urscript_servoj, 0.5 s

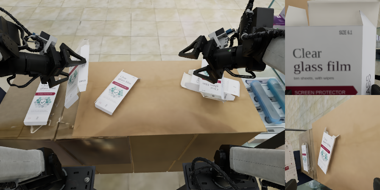R joints -9 71 51 -39 -45 23, 300 -167 180, 48 64 -60, -10 -64 -76, 94. L joints 17 77 52 -44 49 -7, 302 200 161, 45 -65 -61, 2 -68 74, 90. Camera -82 4 550, 58 -3 -82, -4 -100 2
servoj([-0.1560, 1.2345, 0.8894, -0.6767, -0.7849, 0.4070]) # right
rq_move(1) # right
servoj([0.2967, 1.3451, 0.9158, -0.7606, 0.8484, -0.1140]) # left
rq_move(12) # left

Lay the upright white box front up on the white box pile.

servoj([-0.1793, 1.3365, 1.0044, -0.8339, -0.4993, 0.2647]) # right
rq_move(0) # right
servoj([0.3982, 1.4261, 1.0289, -0.9514, 0.6098, 0.1872]) # left
rq_move(23) # left
